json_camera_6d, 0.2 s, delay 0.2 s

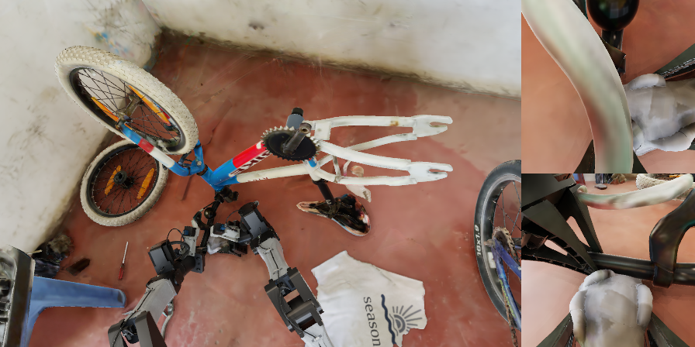R -134 235 1207, -81 30 50, -1 -86 51, 61. L -199 259 1200, 35 -22 91, 94 10 -33, 23. Camera 1128, -25 -43 -87
{"right": {"position": [-0.134, 0.235, 1.207], "rotation": [-0.581, -0.410, -0.703, -0.006, -0.862, 0.507], "gripper": 0.061}, "left": {"position": [-0.199, 0.259, 1.200], "rotation": [0.021, -0.970, -0.244, 0.937, 0.104, -0.334], "gripper": 0.023}}

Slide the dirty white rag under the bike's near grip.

{"right": {"position": [-0.137, 0.237, 1.208], "rotation": [-0.582, -0.423, -0.694, 0.009, -0.857, 0.515], "gripper": 0.058}, "left": {"position": [-0.205, 0.234, 1.175], "rotation": [-0.002, -0.945, -0.326, 0.939, 0.110, -0.325], "gripper": 0.000}}
